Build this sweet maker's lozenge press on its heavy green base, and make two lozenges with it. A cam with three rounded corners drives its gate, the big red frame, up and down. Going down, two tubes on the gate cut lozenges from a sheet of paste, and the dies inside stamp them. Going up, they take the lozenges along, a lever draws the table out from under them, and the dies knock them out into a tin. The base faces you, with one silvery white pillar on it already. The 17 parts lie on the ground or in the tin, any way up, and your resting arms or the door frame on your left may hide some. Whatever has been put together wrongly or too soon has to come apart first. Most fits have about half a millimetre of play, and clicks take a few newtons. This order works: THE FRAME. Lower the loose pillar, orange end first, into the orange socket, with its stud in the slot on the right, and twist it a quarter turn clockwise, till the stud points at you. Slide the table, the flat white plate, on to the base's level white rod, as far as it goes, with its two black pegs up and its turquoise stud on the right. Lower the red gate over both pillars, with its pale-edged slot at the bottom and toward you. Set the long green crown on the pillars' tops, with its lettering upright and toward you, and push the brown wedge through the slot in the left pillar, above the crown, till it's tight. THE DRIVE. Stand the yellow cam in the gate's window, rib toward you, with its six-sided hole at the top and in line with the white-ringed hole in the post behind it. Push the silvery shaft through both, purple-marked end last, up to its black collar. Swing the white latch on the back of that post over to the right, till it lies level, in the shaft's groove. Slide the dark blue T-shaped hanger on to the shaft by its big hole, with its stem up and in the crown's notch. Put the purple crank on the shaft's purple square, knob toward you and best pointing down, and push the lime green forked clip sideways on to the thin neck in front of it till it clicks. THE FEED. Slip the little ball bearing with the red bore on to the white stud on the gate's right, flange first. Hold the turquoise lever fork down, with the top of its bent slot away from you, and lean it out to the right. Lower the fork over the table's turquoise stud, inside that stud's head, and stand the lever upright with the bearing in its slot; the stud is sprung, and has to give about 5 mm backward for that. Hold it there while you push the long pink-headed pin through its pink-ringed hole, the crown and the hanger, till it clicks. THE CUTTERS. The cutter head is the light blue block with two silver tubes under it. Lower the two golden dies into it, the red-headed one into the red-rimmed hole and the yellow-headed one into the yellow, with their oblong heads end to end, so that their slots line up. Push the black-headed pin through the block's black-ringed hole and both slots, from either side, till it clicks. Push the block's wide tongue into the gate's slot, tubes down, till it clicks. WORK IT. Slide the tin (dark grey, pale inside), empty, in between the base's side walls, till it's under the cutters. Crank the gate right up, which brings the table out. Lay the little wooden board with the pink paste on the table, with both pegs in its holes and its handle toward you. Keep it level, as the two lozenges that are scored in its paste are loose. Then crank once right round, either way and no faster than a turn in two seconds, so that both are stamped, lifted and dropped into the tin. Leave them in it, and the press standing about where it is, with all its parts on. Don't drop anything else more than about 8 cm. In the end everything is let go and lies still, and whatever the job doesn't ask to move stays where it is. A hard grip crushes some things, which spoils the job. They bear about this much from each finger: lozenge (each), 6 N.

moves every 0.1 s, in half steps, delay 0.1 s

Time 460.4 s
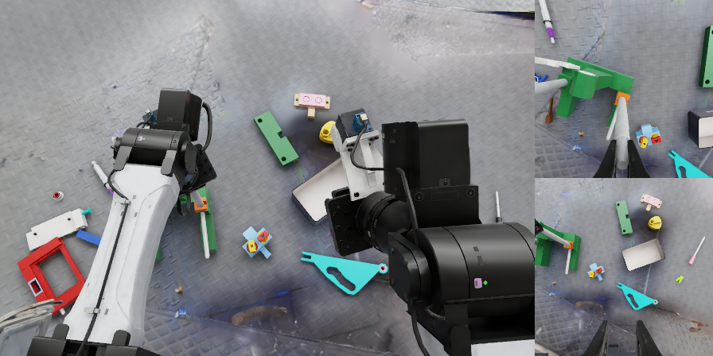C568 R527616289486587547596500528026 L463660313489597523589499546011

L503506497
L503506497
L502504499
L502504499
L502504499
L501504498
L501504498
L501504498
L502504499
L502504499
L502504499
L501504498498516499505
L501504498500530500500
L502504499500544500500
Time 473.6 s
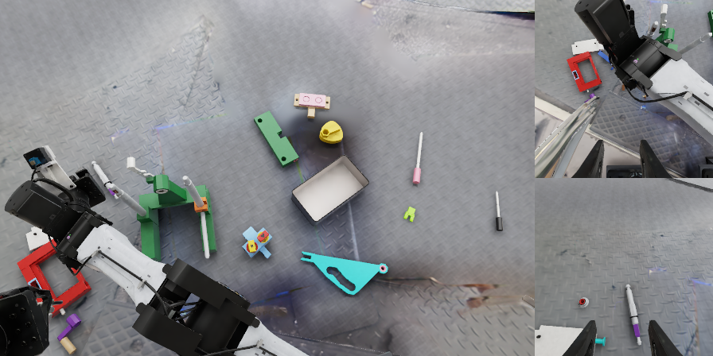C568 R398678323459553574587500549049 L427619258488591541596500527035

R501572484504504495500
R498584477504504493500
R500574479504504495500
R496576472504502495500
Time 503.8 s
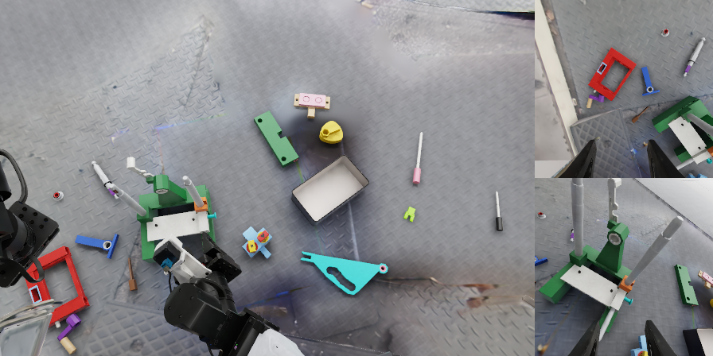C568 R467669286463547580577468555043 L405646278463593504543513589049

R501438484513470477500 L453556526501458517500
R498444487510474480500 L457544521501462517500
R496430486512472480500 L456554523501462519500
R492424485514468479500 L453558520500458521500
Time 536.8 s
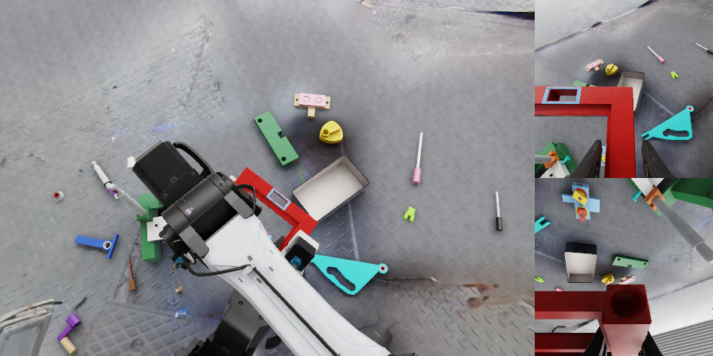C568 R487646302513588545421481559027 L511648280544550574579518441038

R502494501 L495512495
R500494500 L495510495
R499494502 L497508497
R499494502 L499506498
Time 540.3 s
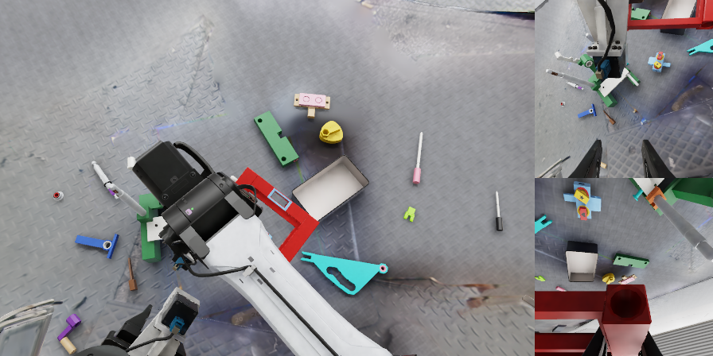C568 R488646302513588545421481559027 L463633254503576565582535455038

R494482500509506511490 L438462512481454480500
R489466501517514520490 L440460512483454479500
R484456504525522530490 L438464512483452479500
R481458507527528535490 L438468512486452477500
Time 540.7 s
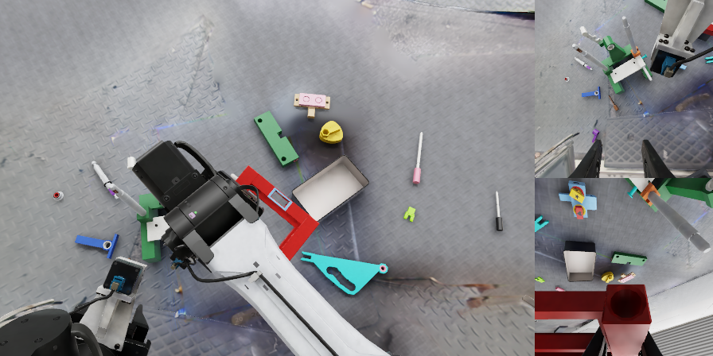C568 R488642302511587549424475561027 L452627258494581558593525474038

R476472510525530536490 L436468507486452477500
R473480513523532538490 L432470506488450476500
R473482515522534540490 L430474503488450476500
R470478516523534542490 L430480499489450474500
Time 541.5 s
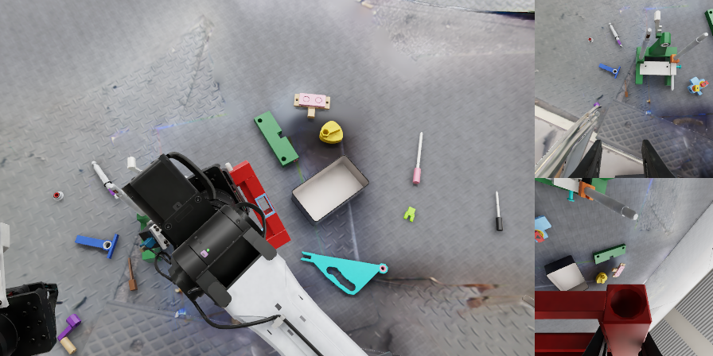C568 R484633303501576565458441569027 L427619260485588545597506522038

R469476520523532552490 L505504491495492490500
R467474520523532552490 L506500493496494493500
R467472520522532554490 L505500497498496493500
R465470519521532556490 L502498499499496496500
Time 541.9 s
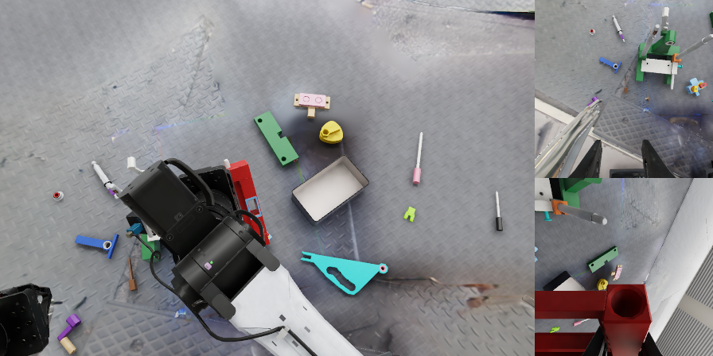C568 R481631304497570571481430568027 L427619259486590542596502526038

R465472519521530558490
R467470520521530558490
R467470520520530560490
R467468522520530560490
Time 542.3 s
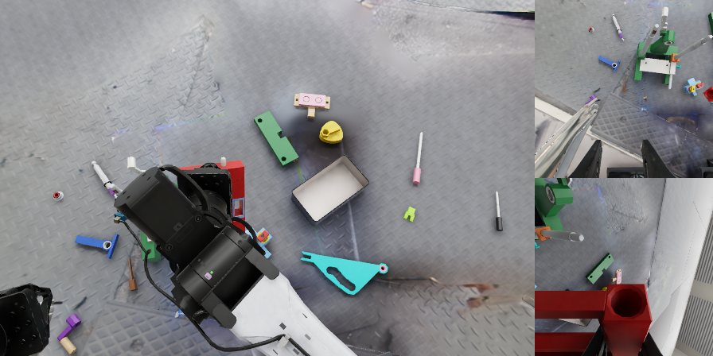C568 R479629305494564577505424564027 L427619259487590542596501528038

R465468519520528562490
R465468519520528562490
R466468517519526564490
R468466518519526566490
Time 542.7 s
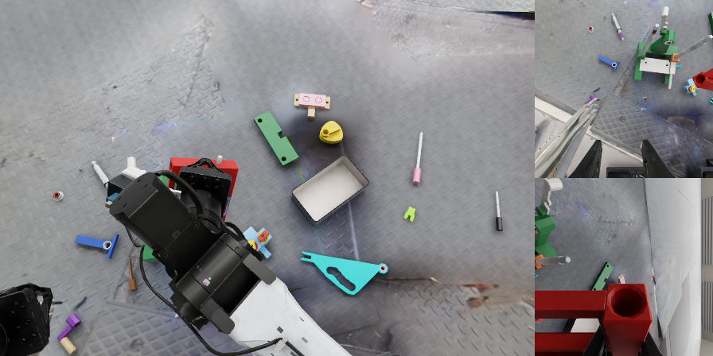C568 R476628307492558581530424557027 L427619259487590541596501528038

R468466518518526568490
R468464518520526568490
R466464517520524568490
R466466515520524570490
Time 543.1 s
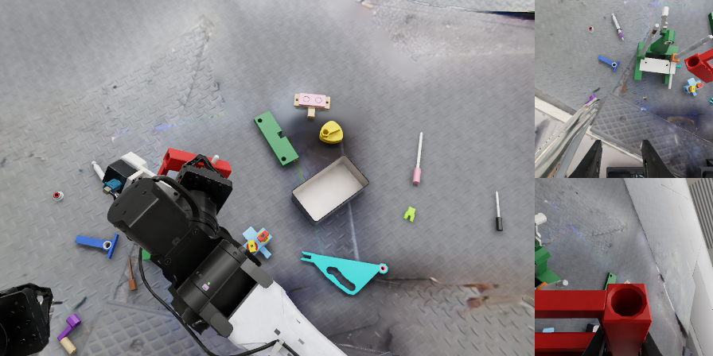C568 R474627308490552585553431549027 L427619259487590541596501528038

R468464518520522570490
R468464518519522572490
R468464518519522572490
R468466516516522573490
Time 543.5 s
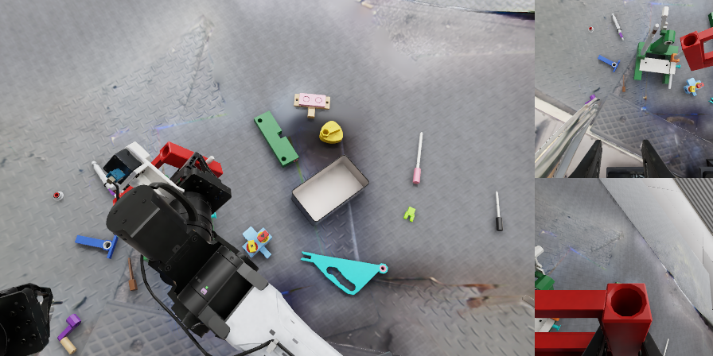C568 R472627309488545588573443539027 L427619259487590541596501528038

R466472515516520573490
R466478517516520573490
R465486519515518573490
R462492523515518573490
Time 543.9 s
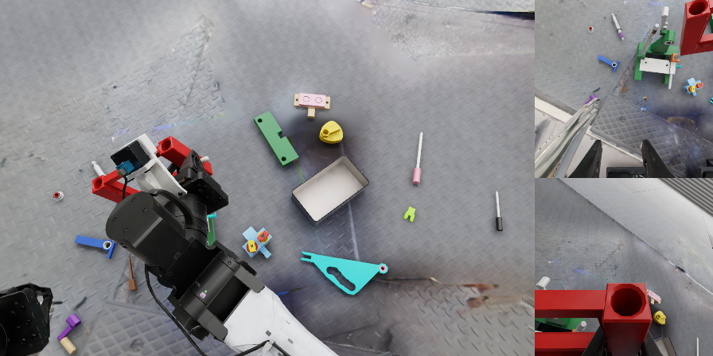C568 R470626310486538591588463529027 L427619259487590541596501528038

R458510530513518572490
R456524531512516566490
R459522528511512557490
R467518520510508545490
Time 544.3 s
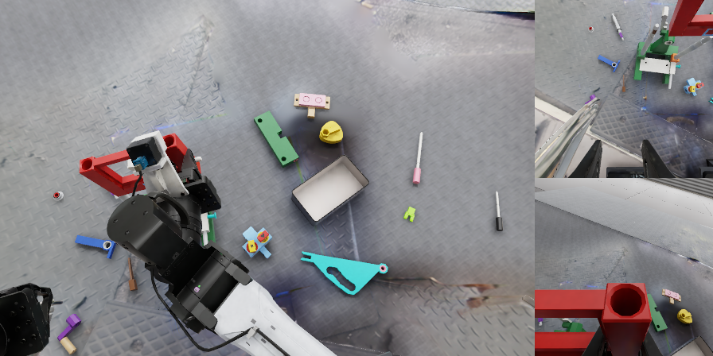C568 R467630313487533593597484520027 L427619259487590541596501528038

R474508511510504536490
R479506509513502529490
R481504507510500524490
R479506507509500519490
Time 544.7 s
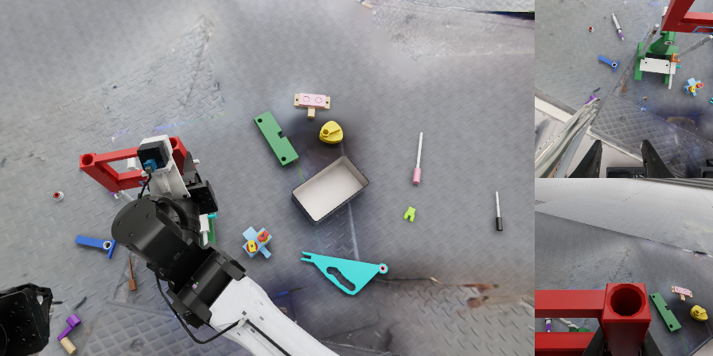C568 R465634314486531594598492517027 L427619259487590541596501528038

R479506507509500519490
R481508507509500519490
R481512507508500517490
R482512505508500517490
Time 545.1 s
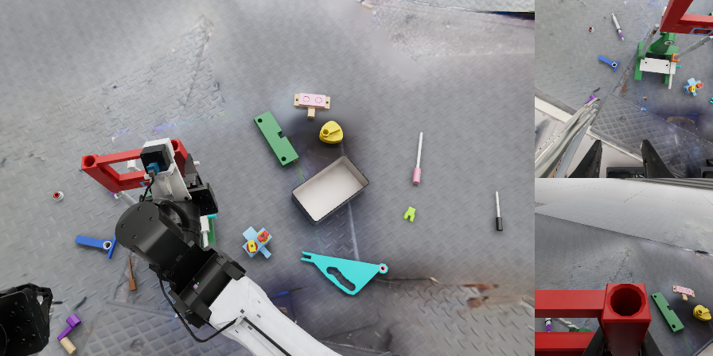C568 R465636314486530594598493517027 L427619259487590541596501528038

R482506505508500517490
R482502505508500517490
R482496505508500517490
R482496505508498517490
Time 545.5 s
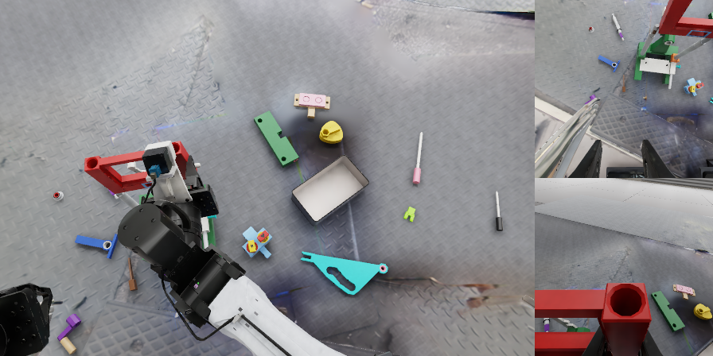C568 R465638315487530595598493516027 L427619259487590541596501528038

R482496503508498517490
R482498503506498516490
R482496503506498514490
R480494503505496512490
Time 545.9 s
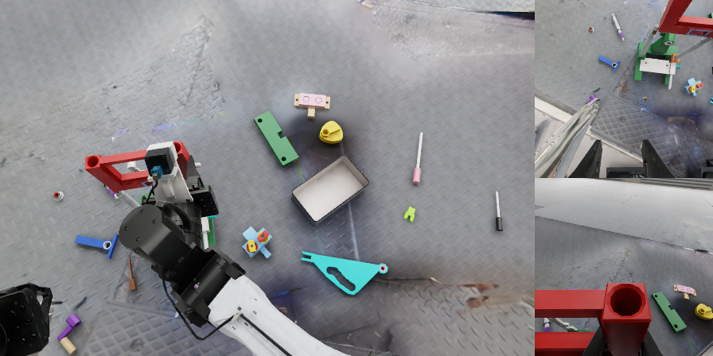C568 R465638315487528595599495515027 L427619259487590541596501528038

R483492501504496509490
R488492499502496507490
R496490501
R503490503
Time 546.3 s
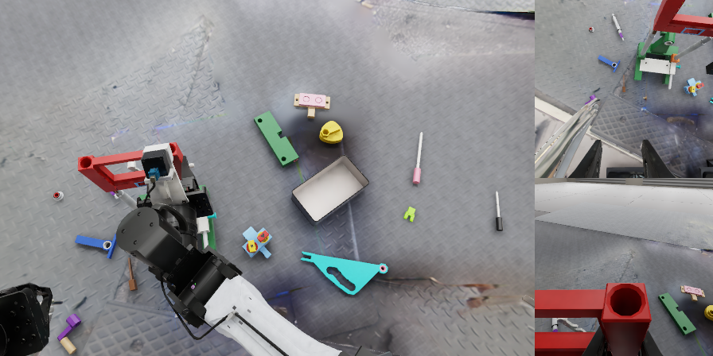C568 R463639315484527595599499517027 L427619259487590541596501528038

R505494504
R506494502
R506496502
R504496501
R504496501
R502496501
R502496501
R502496501
R502496501
R500496500
R501496498
R500496500
R502496501
R502500501
R500502500
R500506500501500502490
R500508500
R500510500
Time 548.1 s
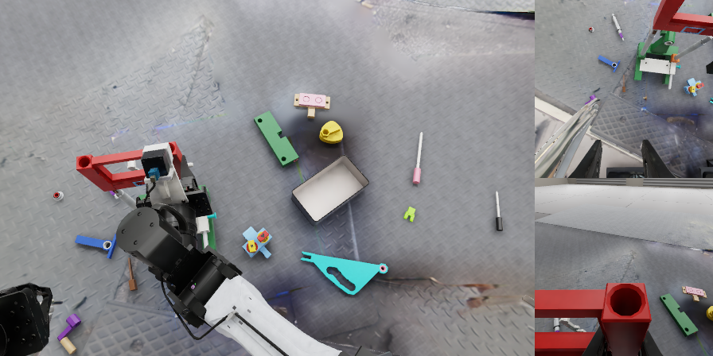C568 R462638315484526595599500517027 L427619259487590541596501528038

R501512498
R501514498
R500516500
R500518500
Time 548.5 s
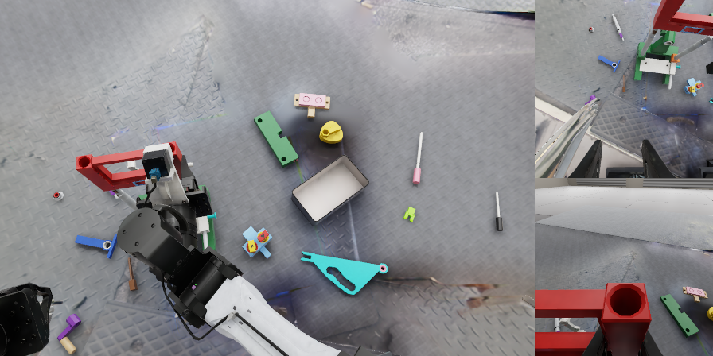C568 R462638315484525595599501517027 L427619259487590541596501528038

R500520500
R500524500
R500526500
R500528500499500498490
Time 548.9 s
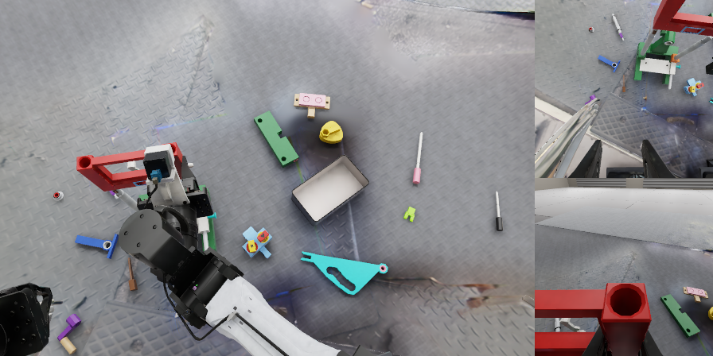C568 R462639315483525595599501517027 L427619259487590541596501528038

R498530499
R498530499
R498528501
R499528502
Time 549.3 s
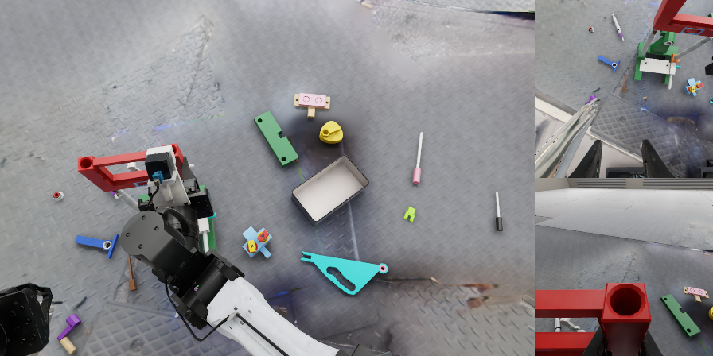C568 R463639315483524596599501517027 L427619259487590541596501528038

R499528502
R499528502
R498528501
R500524500
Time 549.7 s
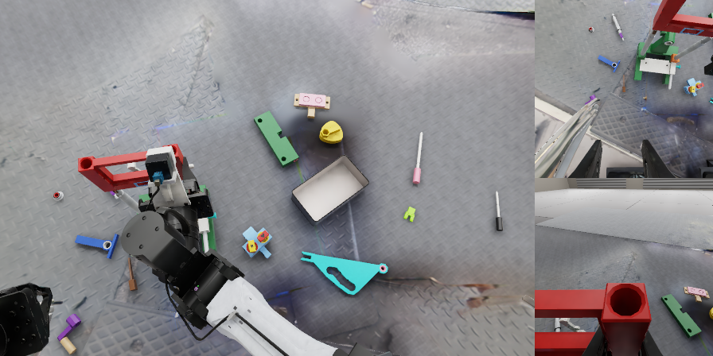C568 R462640315483524596599501517027 L427619259487590541596501528038

R500514500
hold
hold
hold
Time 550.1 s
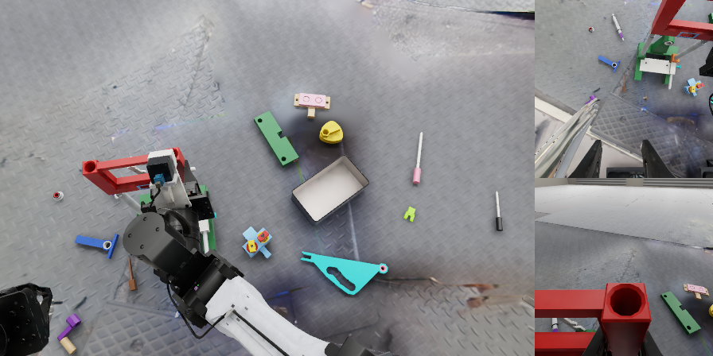C568 R463643315484526595599500517027 L427619259487590541596501528038

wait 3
R498502499
R498506499
R498510499
R500512500
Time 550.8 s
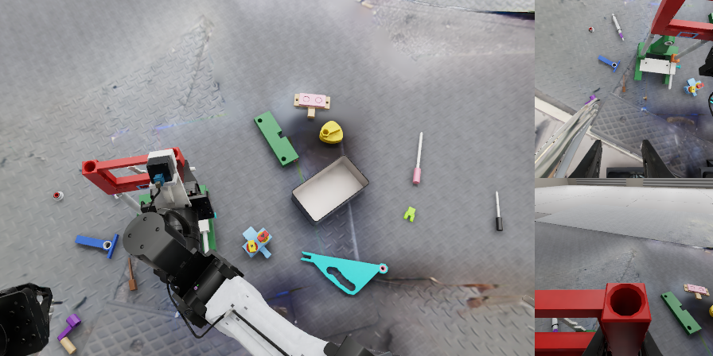C568 R462643315484526595599500517027 L427619259487590541596501528038

R502512501
R502512501
R502514501
R500516500
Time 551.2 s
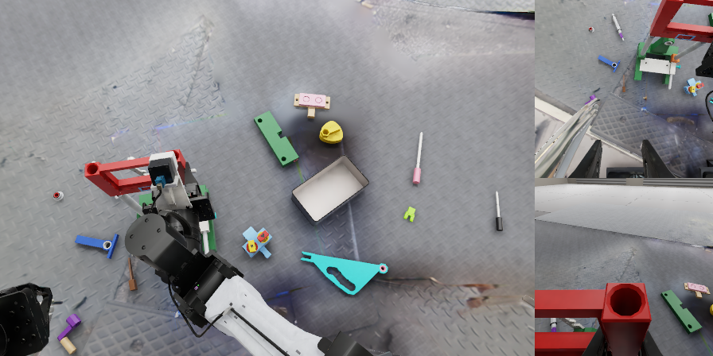C568 R462645315484526595599500517027 L427619259487590541596501528038

R500516500
R499516502
R499514502
R502514501
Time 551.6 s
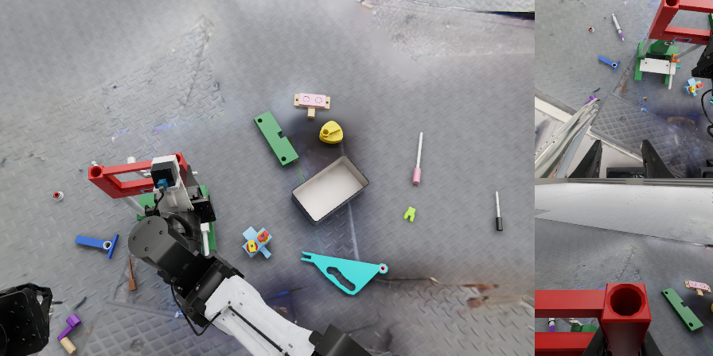C568 R462648315484526595599500517027 L427619259487590541596501528038

R500512500
R500510500
R500510500
R502512501
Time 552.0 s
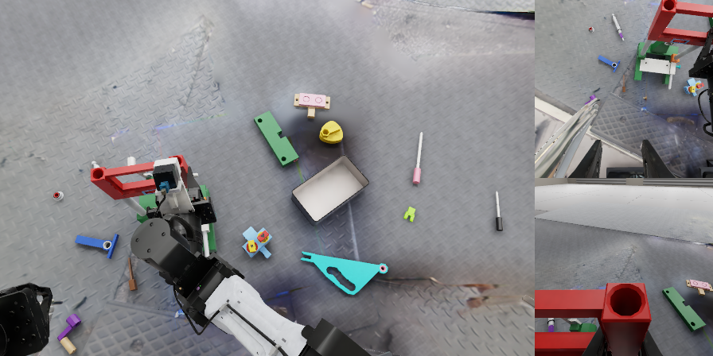C568 R462650315484526595599500517027 L427619259487590541596501528038

R502512501498500499490
R502514501
R500514500
R501518498
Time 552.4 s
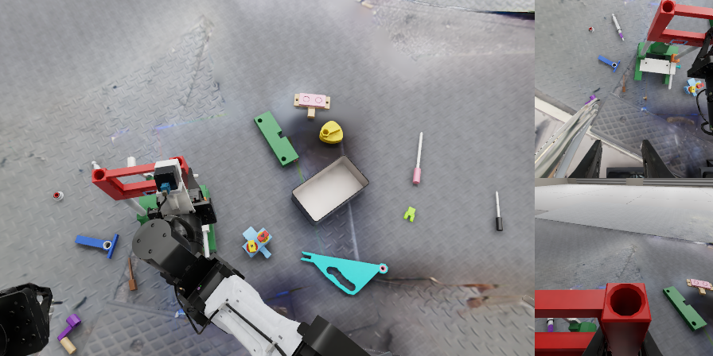C568 R462652315484526595599500517027 L427619259487590541596501528038

R501514498
R501508498
R501506498
R501506498
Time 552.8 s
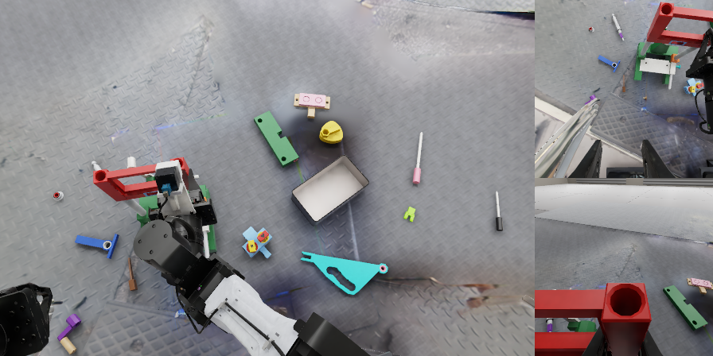C568 R462653315484526595599500517027 L427619259487590542596501528038

R501506498
R501506498
R501506498
R501506498
R501506498
R501506498
R501506498
R501506498
R501504498
R500504500
R500504500
R500504500
R501504498
R501504498
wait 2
R500510500
R500514500
R500528500
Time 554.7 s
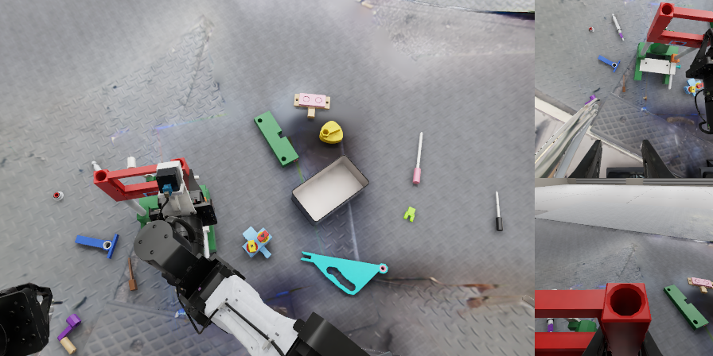C568 R462653315484526595599501517027 L427619259487590542596501528038

R498540499
R498548499
R500548500
R500544500
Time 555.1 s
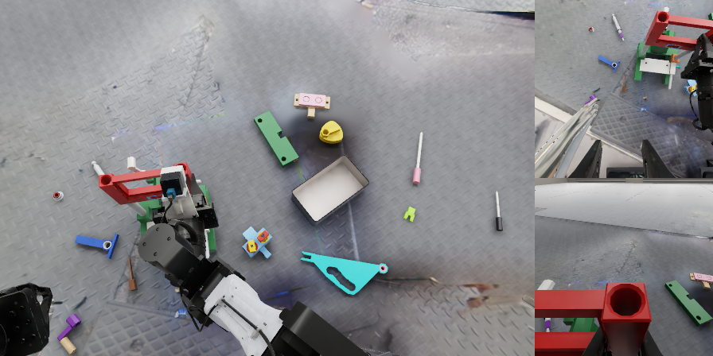C568 R462659315484527595599501517027 L427619259487590542596501528038

R500542500
R498544499
R500544500
R500548500
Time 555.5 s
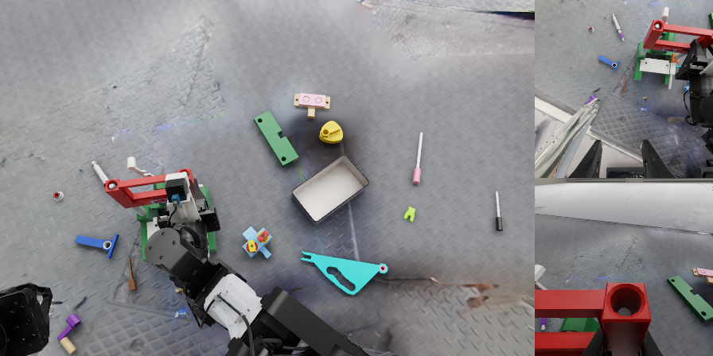C568 R462666315484526595599502516027 L427619259487590542596501528038

R500548500
R501550498
R501560498
R501554498
